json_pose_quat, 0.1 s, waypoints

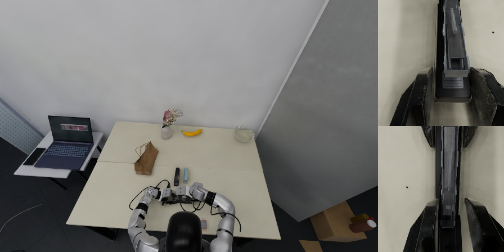R 284 3 49, 0 33 -95, 100 2 1, 21. L 282 72 9, -2 -86 -50, -100 1 1, 32. Camera -59 -4 1057, 68 2 -74, 5 -100 2
{"right": {"position": [0.284, 0.003, 0.049], "rotation": [0.114, -0.691, -0.704, -0.120], "gripper": 0.021}, "left": {"position": [0.282, 0.072, 0.009], "rotation": [0.357, 0.611, -0.615, 0.347], "gripper": 0.032}}

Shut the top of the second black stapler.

{"right": {"position": [0.290, -0.003, 0.071], "rotation": [0.118, -0.693, -0.701, -0.117], "gripper": 0.022}, "left": {"rotation": [0.361, 0.607, -0.618, 0.346], "gripper": 0.000}}
